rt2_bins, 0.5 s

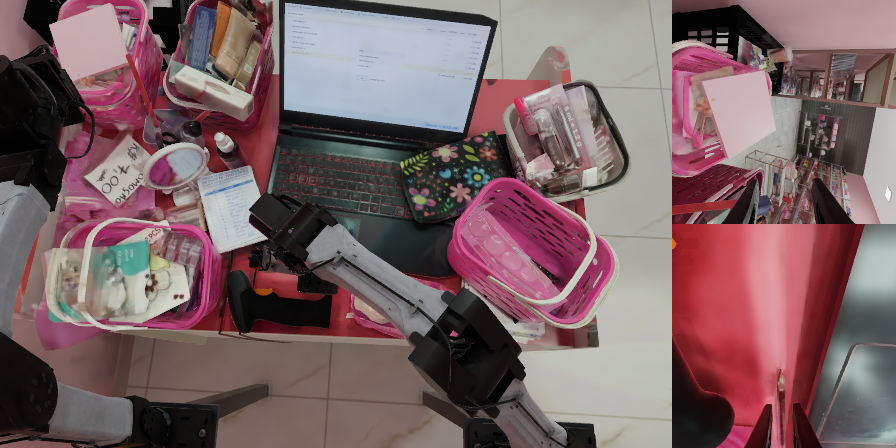R 275 35 31, 0 -7 -100, 100 -3 0, 16. L 531 446 261, 88 29 -37, 36 10 93, 40. Camera 125 -13 860, 28 4 -96, 4 -100 -3

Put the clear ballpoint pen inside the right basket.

0 128 131 124 128 128 128 213 128 128 128 128 128 128 146
